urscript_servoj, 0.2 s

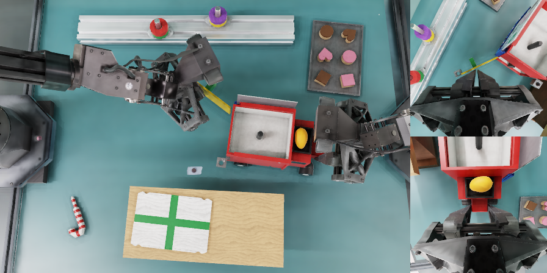R joints 9 -19 64 -14 21 28, -16 -212 49, 5 41 -91, 99 -13 0, 40. L joints 8 10 30 28 21 -42, 94 32 67, 24 -47 -85, -89 -45 0, 2. Camera -167 -9 796, 23 4 -97, 1 -100 -4
servoj([0.1538, -0.3261, 1.1207, -0.2432, 0.3742, 0.4827]) # right
rq_move(117) # right
servoj([0.1370, 0.1752, 0.5214, 0.4887, 0.3704, -0.7356]) # left
rq_move(247) # left

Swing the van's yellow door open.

rq_move(171) # right
servoj([0.1228, 0.0811, 0.6374, 0.4771, 0.2683, -0.6827]) # left
rq_move(203) # left
